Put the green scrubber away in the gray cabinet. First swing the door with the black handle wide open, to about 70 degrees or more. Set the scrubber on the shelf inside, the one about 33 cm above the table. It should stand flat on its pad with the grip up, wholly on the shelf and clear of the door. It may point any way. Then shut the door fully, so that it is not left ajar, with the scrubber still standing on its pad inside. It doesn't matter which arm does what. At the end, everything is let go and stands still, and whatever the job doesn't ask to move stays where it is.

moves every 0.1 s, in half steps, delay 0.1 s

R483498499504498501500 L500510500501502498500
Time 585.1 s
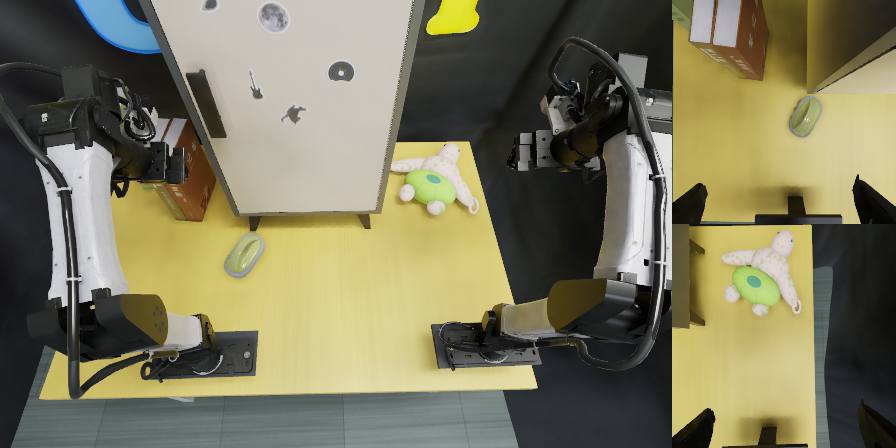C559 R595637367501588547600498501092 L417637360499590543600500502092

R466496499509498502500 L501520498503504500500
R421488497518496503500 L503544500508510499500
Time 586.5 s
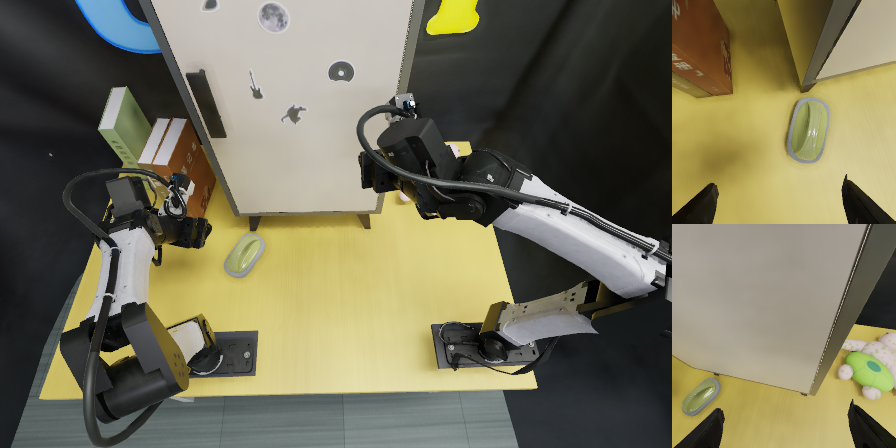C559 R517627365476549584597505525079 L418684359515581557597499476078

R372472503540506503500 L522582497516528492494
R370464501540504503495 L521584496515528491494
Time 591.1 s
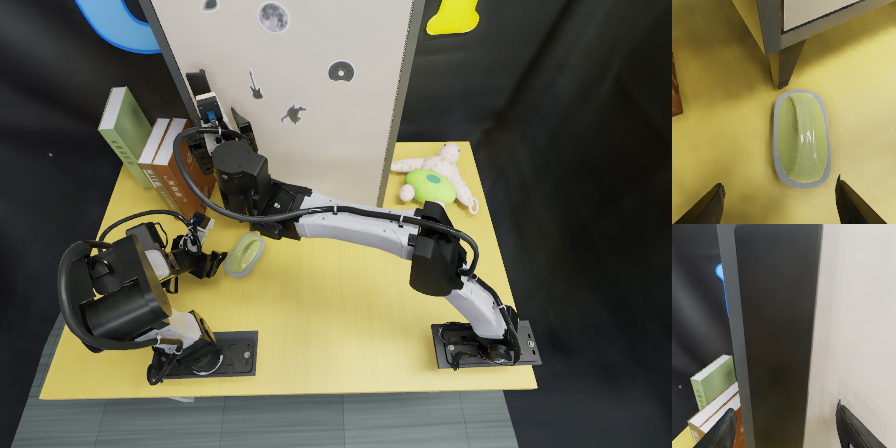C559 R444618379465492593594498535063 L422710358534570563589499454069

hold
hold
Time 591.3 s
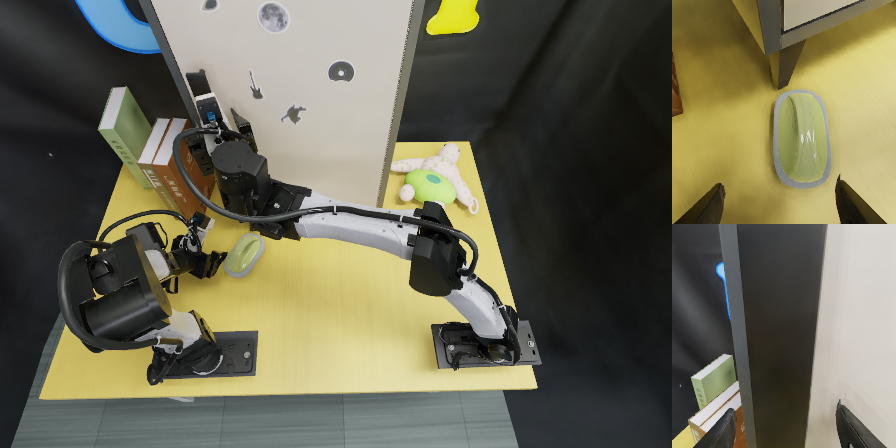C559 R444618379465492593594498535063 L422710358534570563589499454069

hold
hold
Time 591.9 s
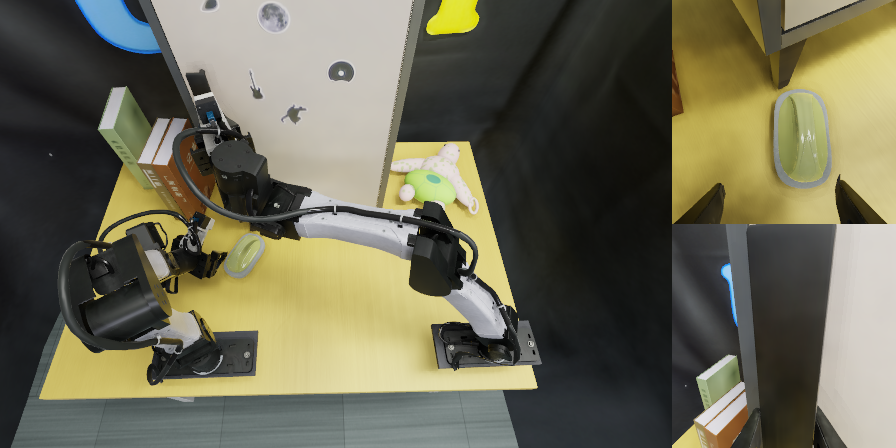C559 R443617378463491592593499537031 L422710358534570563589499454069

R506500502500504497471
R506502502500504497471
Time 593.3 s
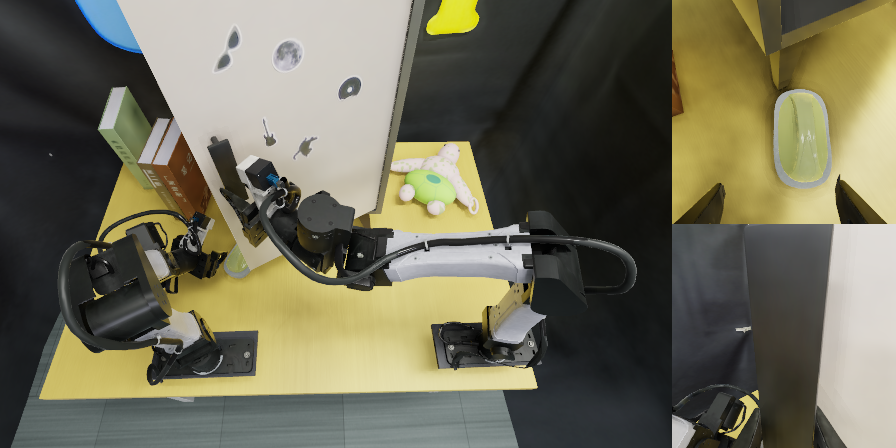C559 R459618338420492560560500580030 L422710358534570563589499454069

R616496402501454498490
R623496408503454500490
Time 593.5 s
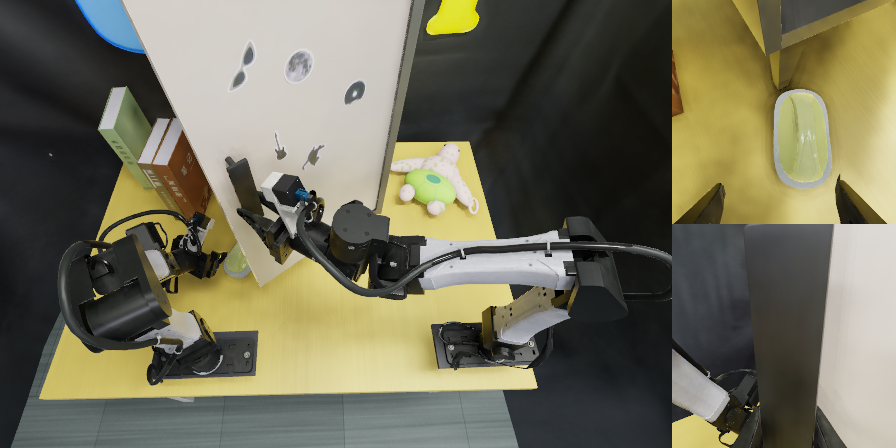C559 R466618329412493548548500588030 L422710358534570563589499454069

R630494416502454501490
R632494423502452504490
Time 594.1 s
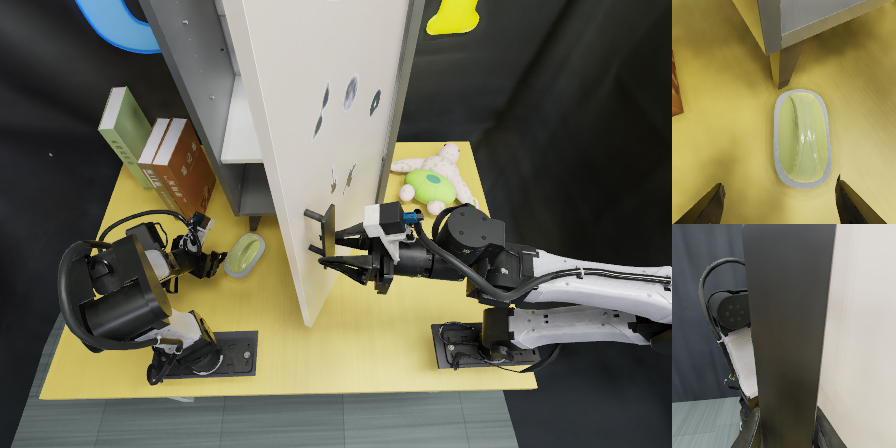C559 R499618309400495503503500600031 L422710358534570563589499454069

R595490477498470506490
R582490485498476506490
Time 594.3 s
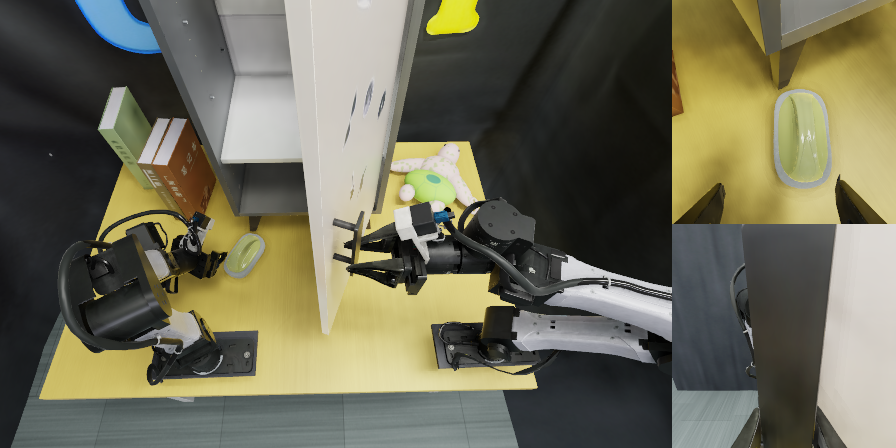C559 R505618307400495495495500600031 L422710358534570563589499454069

R559490492498484506490
R542490494498490506490
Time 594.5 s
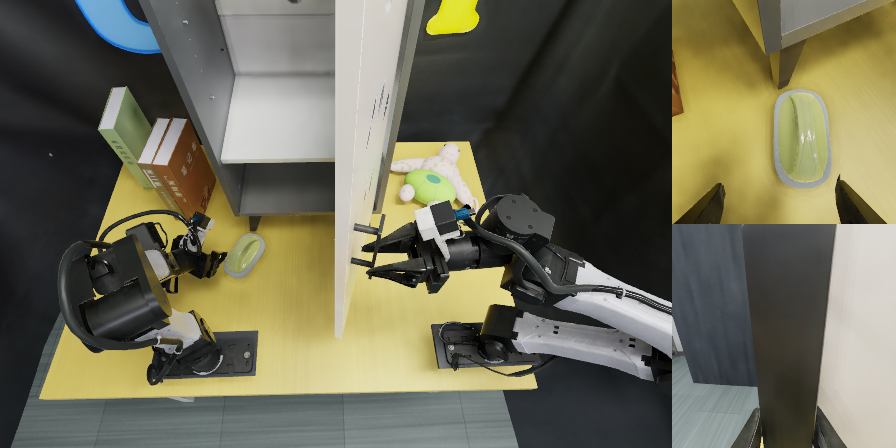C559 R511618306401495488488500599031 L422710358534570563589499454069

R527488498497498508490
R518486499497502508490
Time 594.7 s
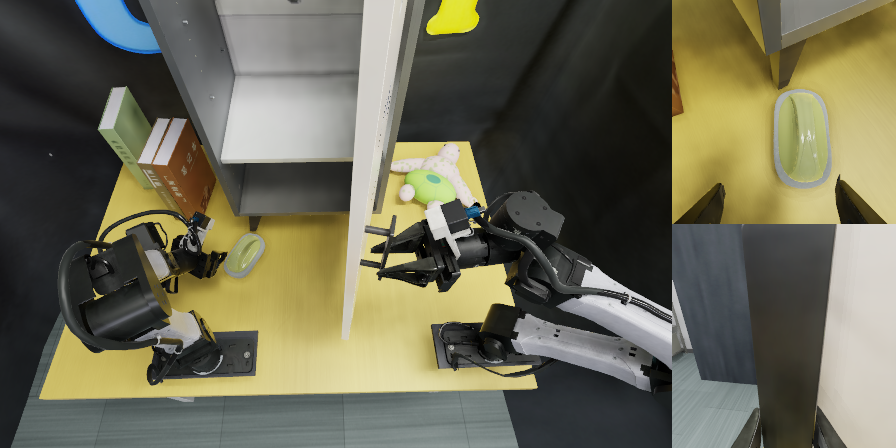C559 R514618306401495484484500599031 L422710358534570563589499454069

R513488500497504508490
R512488501497504508490
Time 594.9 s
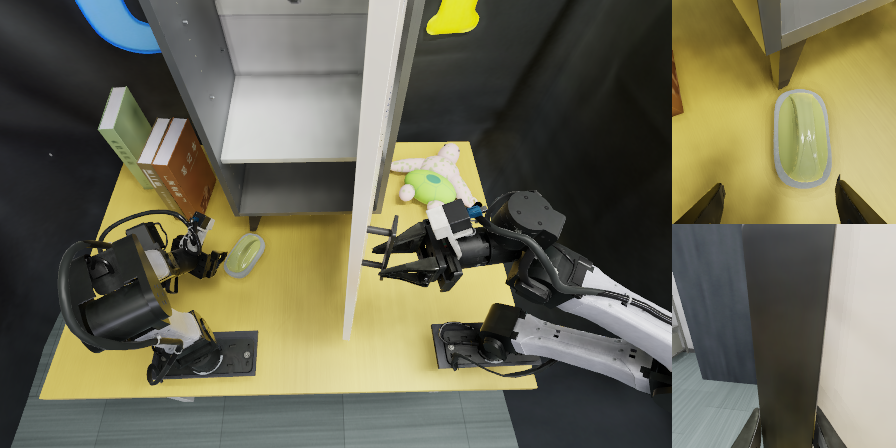C559 R514618306401495484484500599031 L422710358534570563589499454069

R512488501497504508490
R512490501497504508490
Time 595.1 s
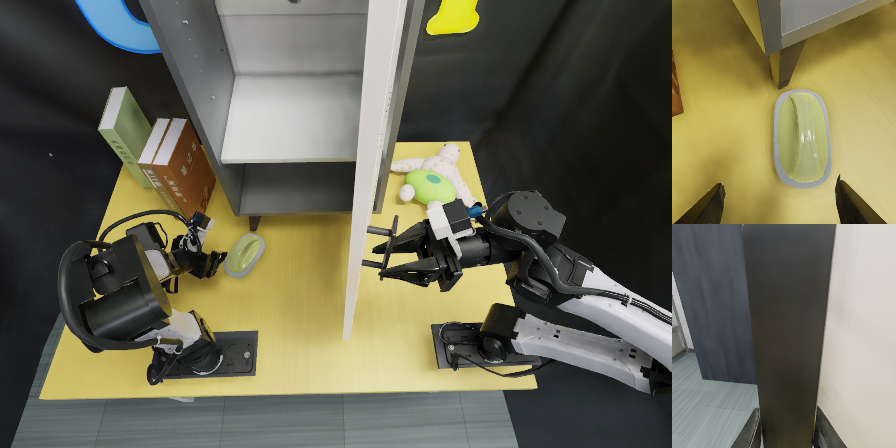C559 R514618306401495484484500599031 L422710358534570563589499454069

R510490503496504505490
R509490502498504503490
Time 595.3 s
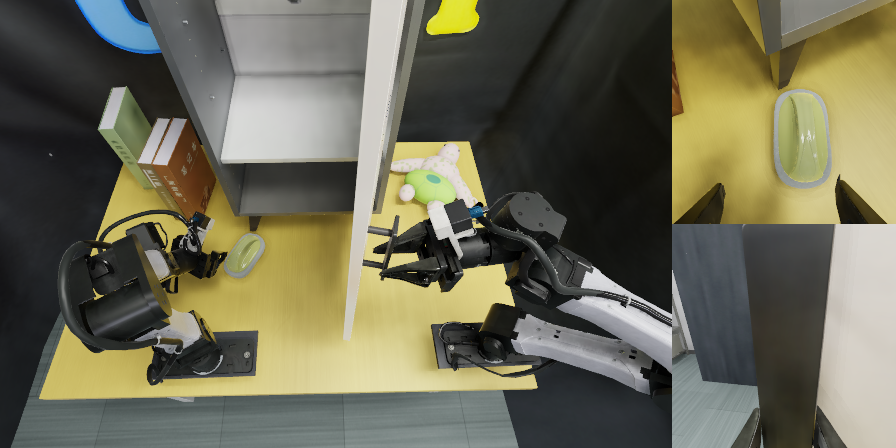C559 R514618306401494484484500599031 L422710358534570563589499454069

R506490502
R505490504
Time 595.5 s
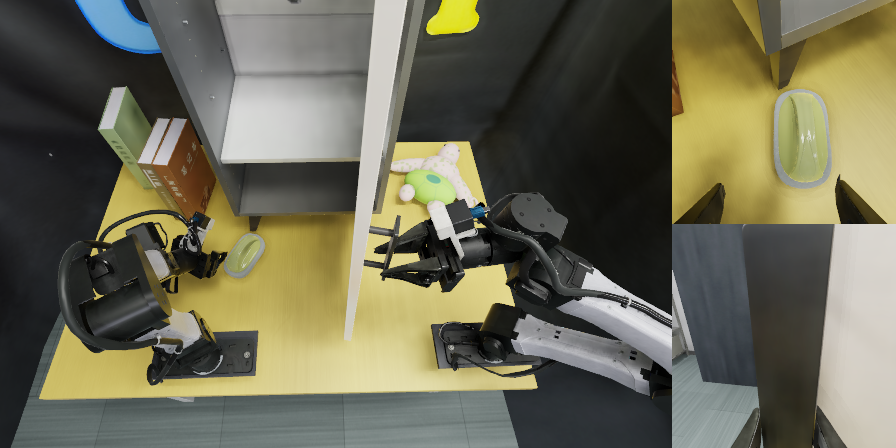C559 R515618306401493484484500599031 L422710358534570563589499454069

R505490504
R505490504 L509508505503500500500
R503490502 L518516509504500498500
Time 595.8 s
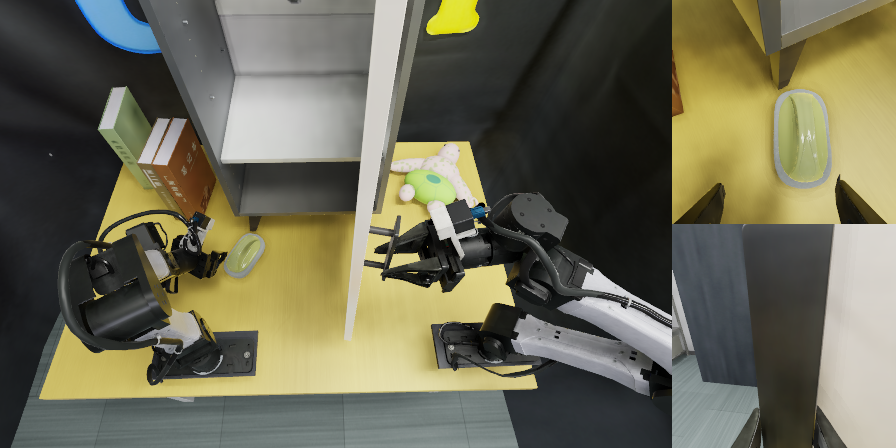C559 R515618306401493484484500599031 L421710359533570564589500454069

R503490502 L544546511505500491492
R503490502 L571576506502500484492
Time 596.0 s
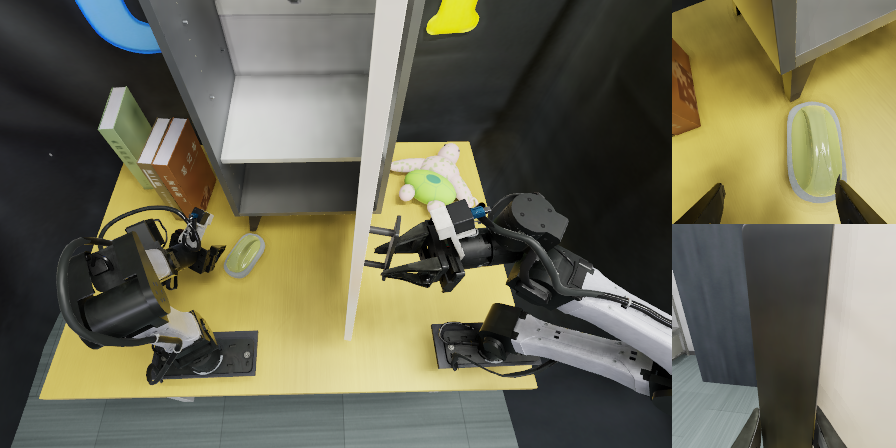C559 R515618306401493484484500599031 L421709363531565569588507454067

R503490502 L575592494492498481494
R503490502 L564594486483494479500
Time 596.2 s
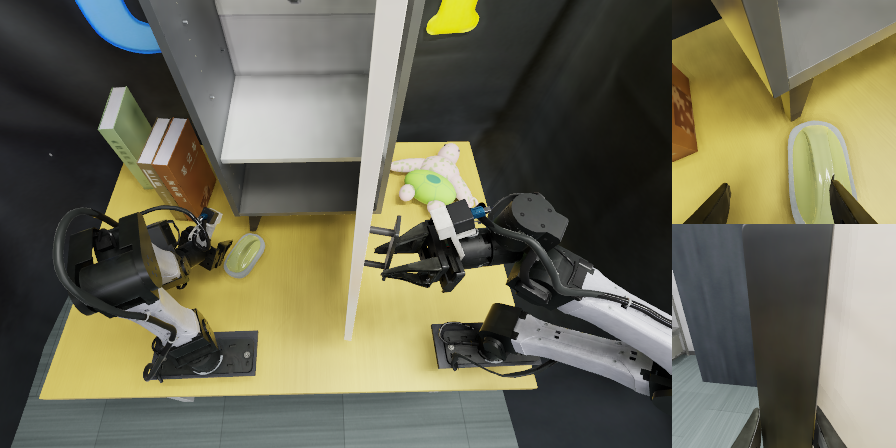C559 R515618306401493484484500599031 L426713367534559573587510452061

R503490502 L543582490481492485500
R503490502 L532578492480492490500
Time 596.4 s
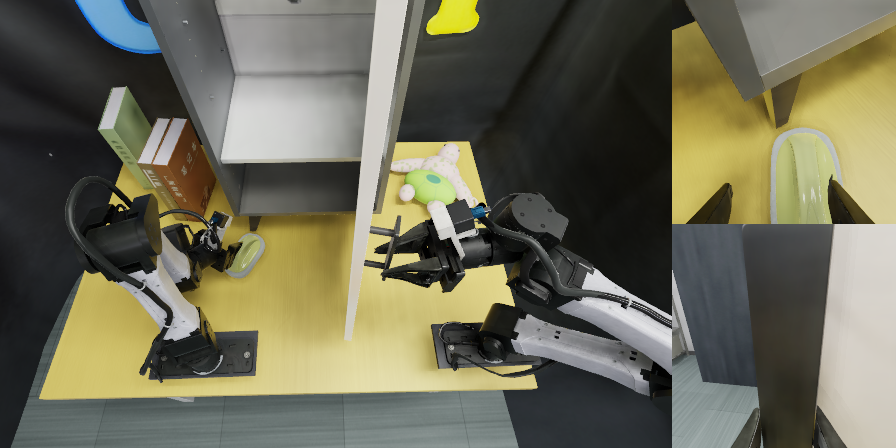C559 R515618306401493484484500599031 L430719369536558573587507452059

R503490502 L522564497483492492500
R503490502 L515552507488494496500
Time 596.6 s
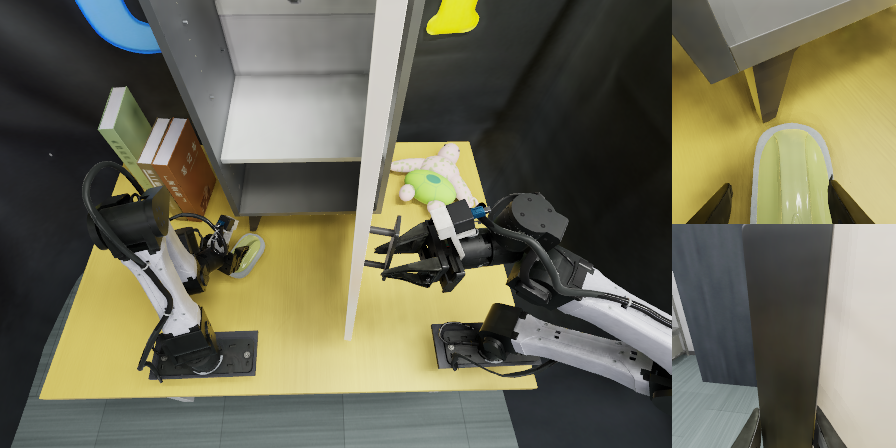C559 R515618306401493484484500599031 L433724369537560571588503452059

R503490502 L509538505491496498500
R503490502 L507530500493496500500
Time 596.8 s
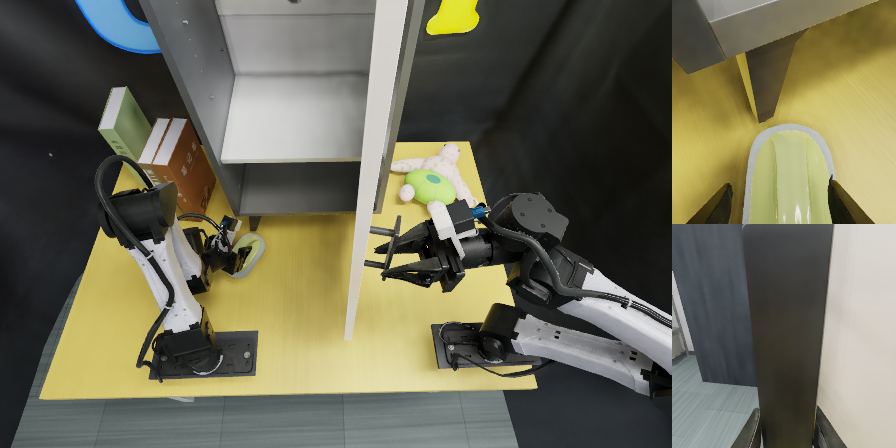C559 R515618306401493484484500599031 L434728371536561571588501453059

R503490502 L505520494493498500500
R503490502 L506516489493498500500
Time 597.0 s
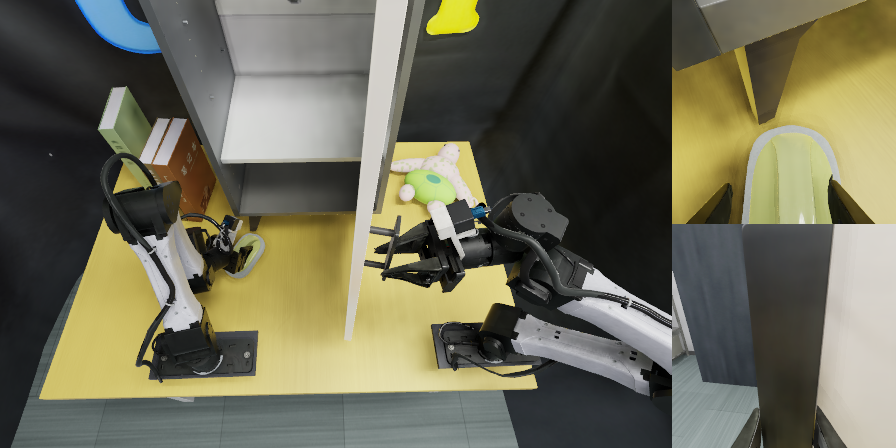C559 R515618306401493484484500599031 L434729372536561571589501454059

R503490502 L506512489
R503490502 L505512486494500498500
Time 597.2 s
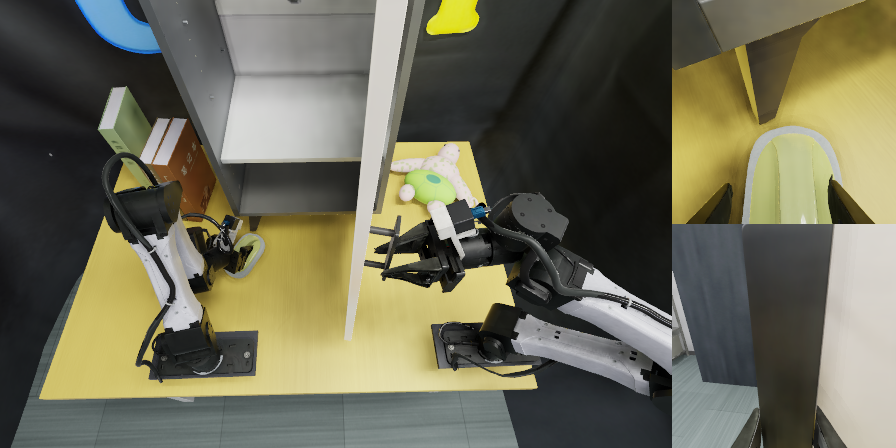C559 R515618306401493484484500599031 L434729372536561571589501454059

R503490502 L504512488
R503490502 L507512488
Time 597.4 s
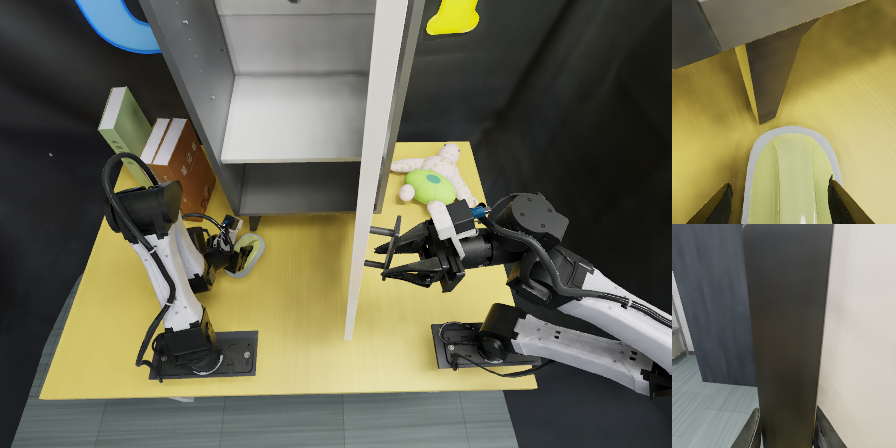C559 R515618306401493484484500599031 L434730371535562570589501454059

R503490502 L506508489
R503490502 L503504492
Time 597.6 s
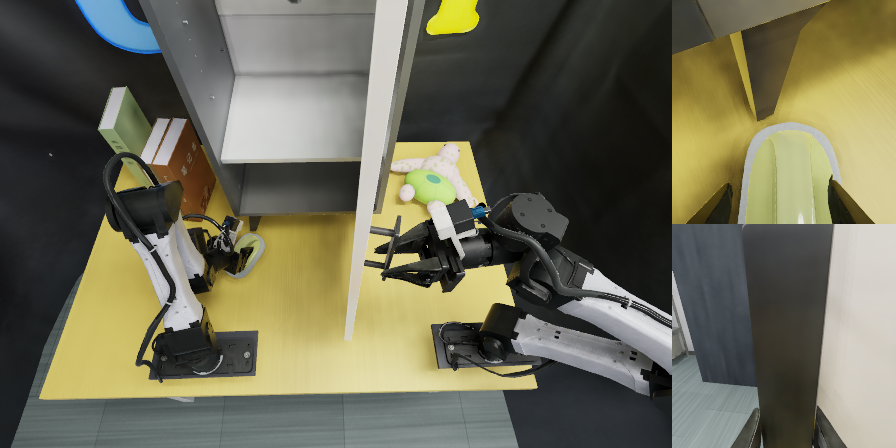C559 R515618306401493484484500599031 L434730371536562570589500454059

R503490502 L502502494
R503490502 L502502494
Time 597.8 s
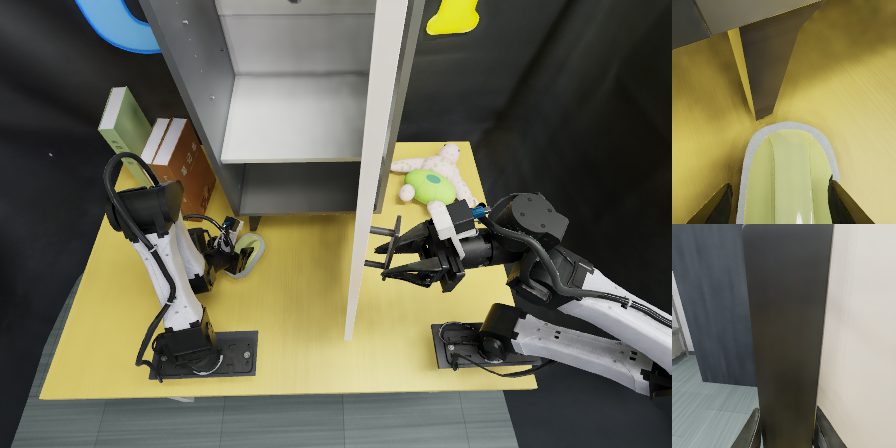C559 R515618306401493484484500599031 L434730371536562570589500454059

R503490502 L502502494
R503490502 L502502494
R503490502 L502502494
R503490502 L502502494
R503490502 L504502495
R503490502
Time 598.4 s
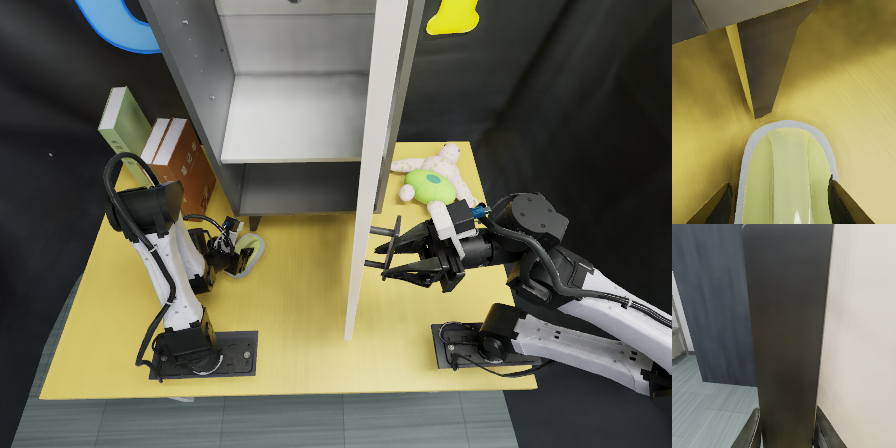C559 R515618306401493484484500599031 L434731371536562570589500454059

R503490502
R503490502
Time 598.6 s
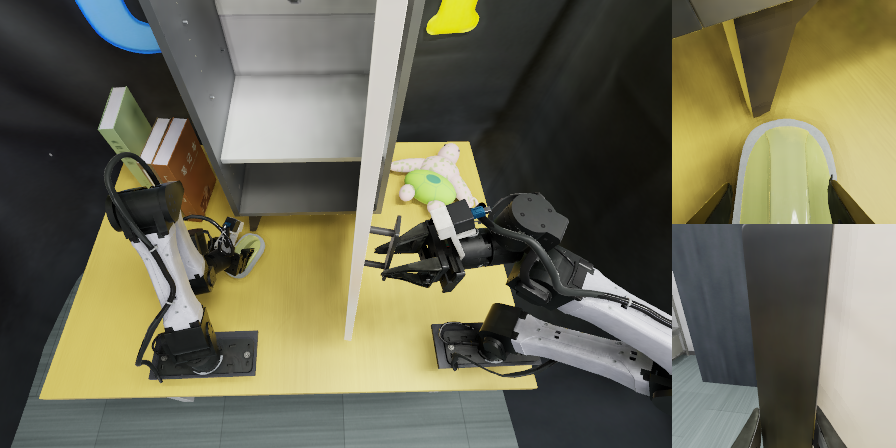C559 R515618306401493484484500599031 L434731370536563569589499454059

R503490502
R503490502 L500500500500500500460
R503490502 L499500502500500500460
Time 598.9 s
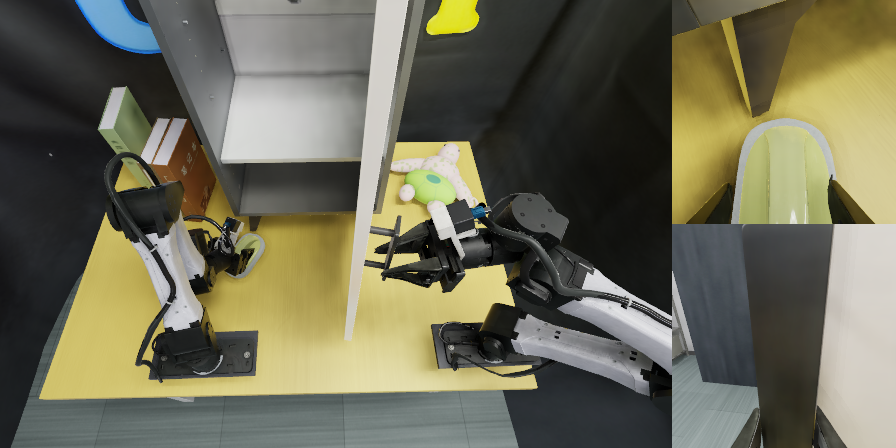C559 R515618306401493484484500599031 L435731370536563569589499454037

R503490502 L499500502500500500464
R503490502 L499500502502500501480
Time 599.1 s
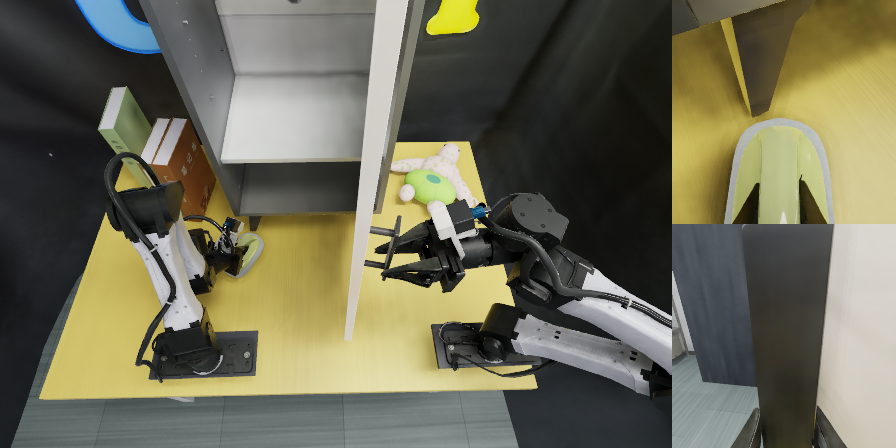C559 R515618306401493484484500599031 L435731370536563569589499454020

R503490502 L499500502502500501483
R503490502 L499500502500500500484
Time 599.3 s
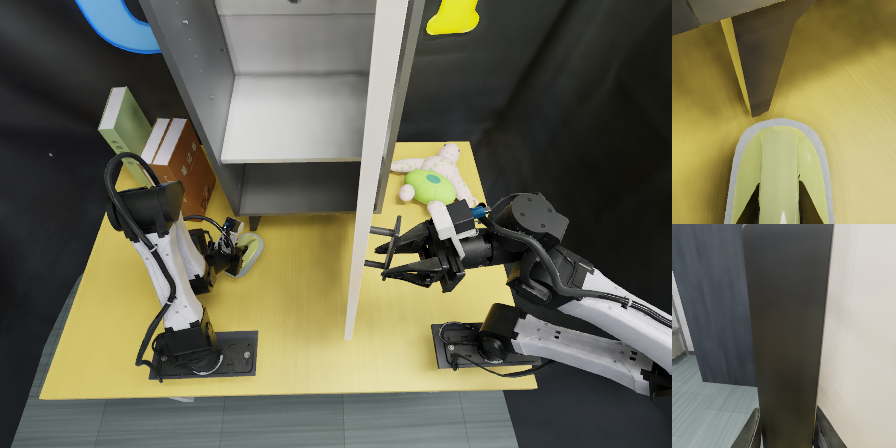C559 R515618306401493484484500599031 L435731370536562569589499454018

R503490502 L500500500499500502484
R503490502
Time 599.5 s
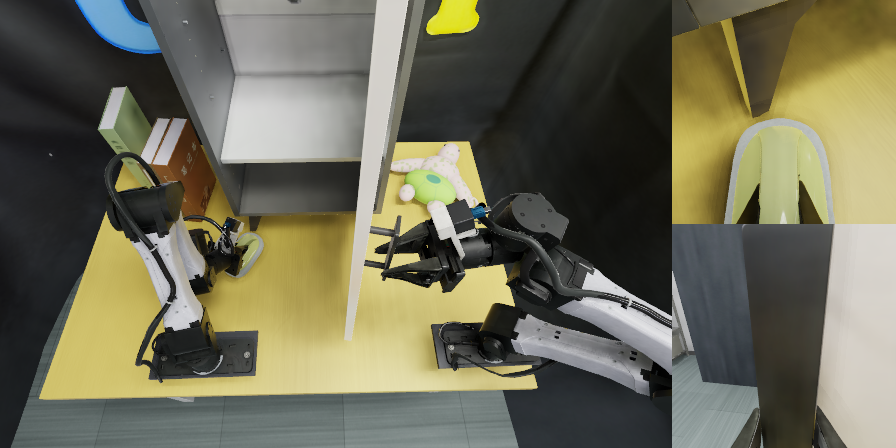C559 R515618306401493484484500599031 L435731370536562569589499454017

R503490502 L501492496
R503490502 L502484491498500503490
R503490502 L509464479494498505490
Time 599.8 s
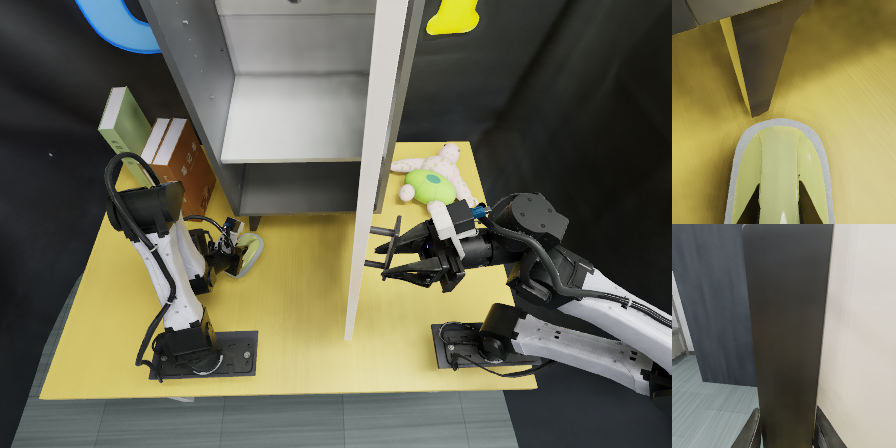C559 R515618306401493484484500599031 L435731370536563569589499454017

R503490502 L511444473492498507490
R503490502 L511426473495496509490
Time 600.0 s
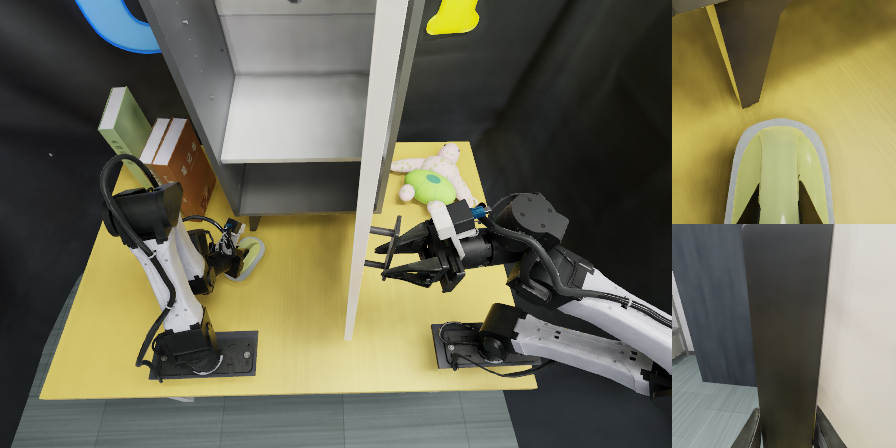C559 R515618306401493484484500599031 L437729366537567564588496454017

R503490502 L506416482500496510490
R503490502 L508412483501496511490
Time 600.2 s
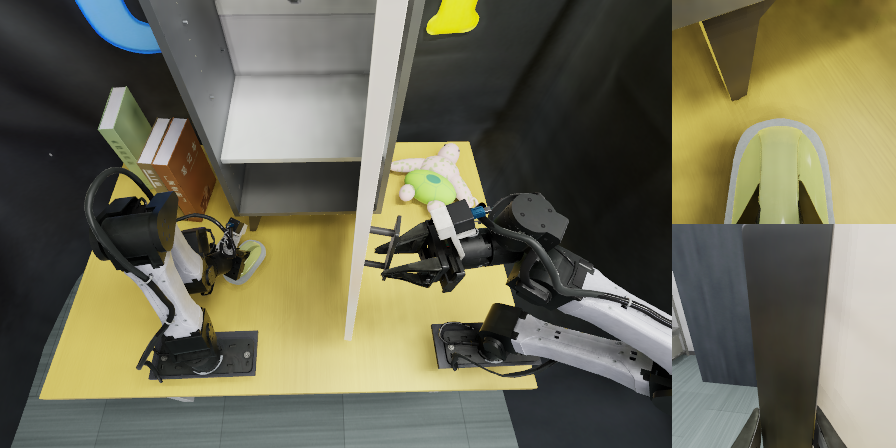C559 R515618306401493484484500599031 L438724362536571561588495453017

R503490502 L508412486501494511490
R503490502 L514402495503492510490
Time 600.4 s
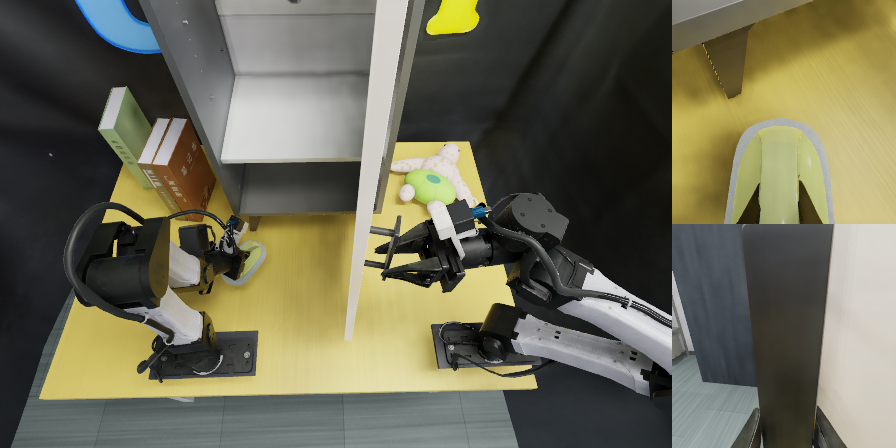C559 R515618306401493484484500599031 L440718359535573558588496453017

R503490502 L516390505507488508490
R503490502 L522362527516486505490
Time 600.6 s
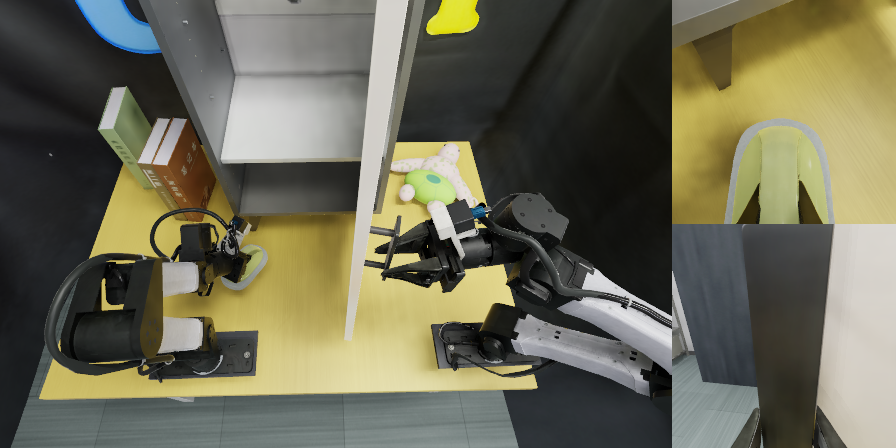C559 R515618306401493484484500599031 L443713354534577554588495453017

R503490502 L525344537522482501490
R503490502 L528338536520480500490
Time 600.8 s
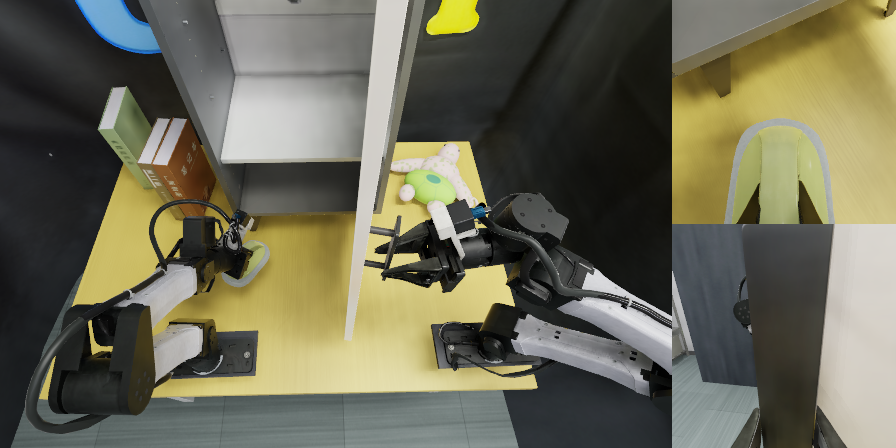C559 R515618306401493484484500599031 L446703354532577555588497453017

R503490502 L527338534518478499490
R503490502 L527338531517476498490
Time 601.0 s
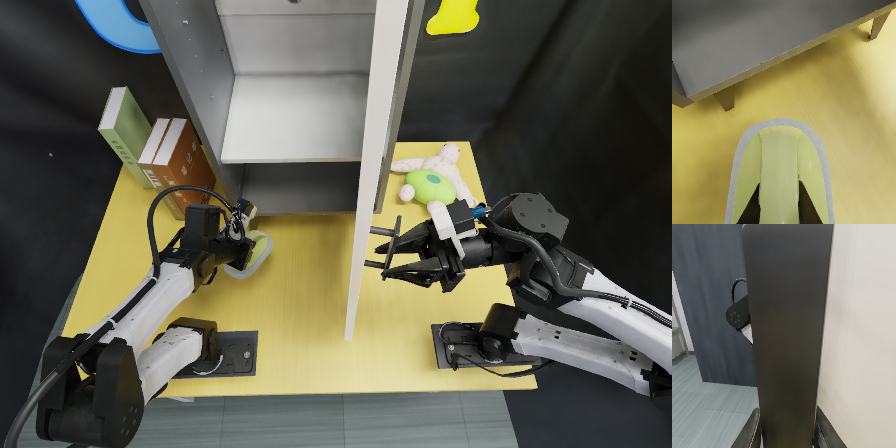C559 R515618306401493484484500599031 L450690355531576558589498455017

R503490502 L525336529518476496490
R503490502 L525332529521474496490
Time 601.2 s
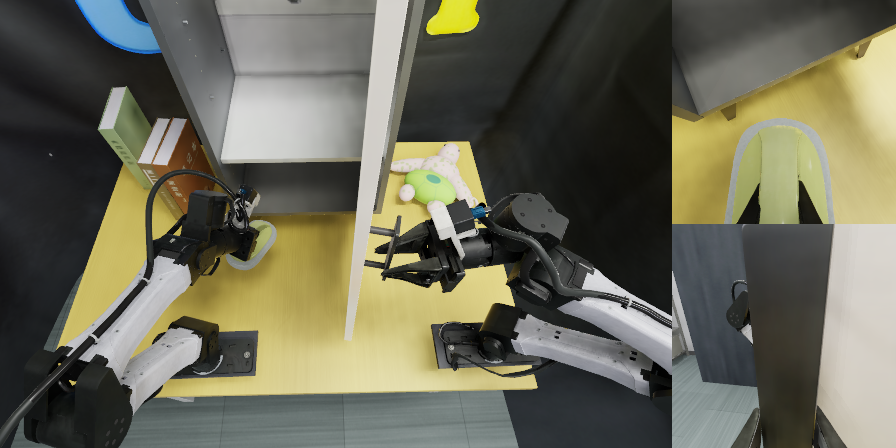C559 R515618306401493484484500599031 L454679356530575559590499457017

R503490502 L522326530525474494490
R503490502 L520330530523474493490
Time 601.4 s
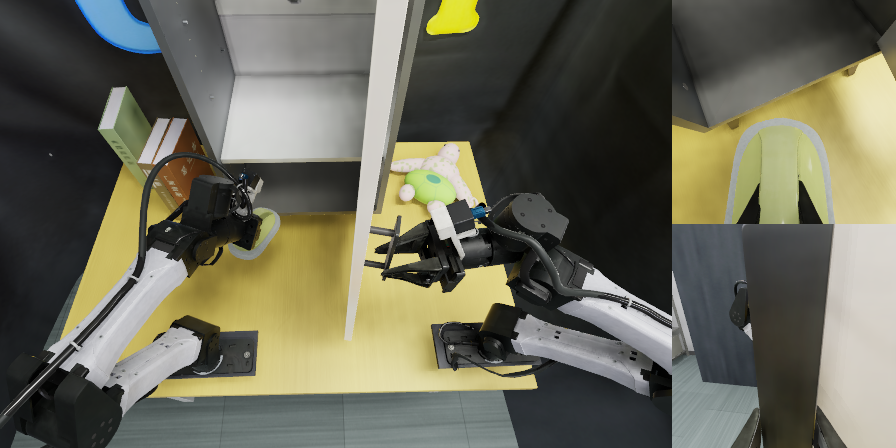C559 R515618306401493484484500599031 L457669357529573562591499458017

R503490502 L515336529522474494490
R503490502 L511358526519476495490
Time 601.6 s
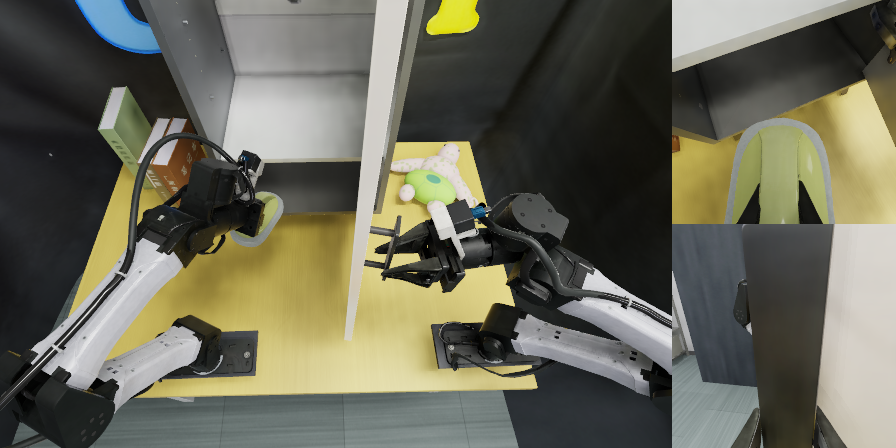C559 R515618306401493484484500599031 L460657358527570566592500462017

R503490502 L506374522519478495490
R503490502 L498406519516480495490
